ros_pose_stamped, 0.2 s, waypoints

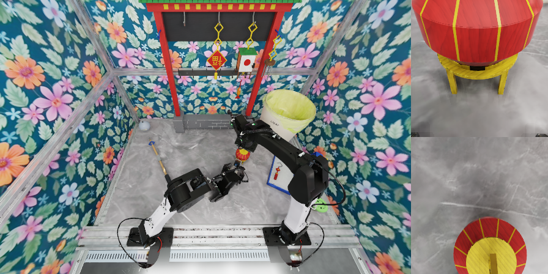R 399 -165 156, 36 -23 -91, -54 -84 0, 31. L 333 -123 21, 80 -50 -34, -53 -85 0, 76. Camera -46 62 799, 62 0 -78, 0 -100 0
right_pose: {position: {x: 0.3990, y: -0.1651, z: 0.1558}, orientation: {x: 0.937, y: -0.274, z: 0.208, w: 0.062}}
right_gripper: {position: 0.0309}
left_pose: {position: {x: 0.3325, y: -0.1231, z: 0.0210}, orientation: {x: 0.786, y: -0.228, z: 0.552, w: 0.159}}
left_gripper: {position: 0.0757}

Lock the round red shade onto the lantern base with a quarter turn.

right_pose: {position: {x: 0.4004, y: -0.1649, z: 0.1492}, orientation: {x: 0.939, y: -0.271, z: 0.202, w: 0.056}}
right_gripper: {position: 0.0322}
left_pose: {position: {x: 0.3324, y: -0.1229, z: 0.0208}, orientation: {x: 0.786, y: -0.228, z: 0.552, w: 0.158}}
left_gripper: {position: 0.0758}
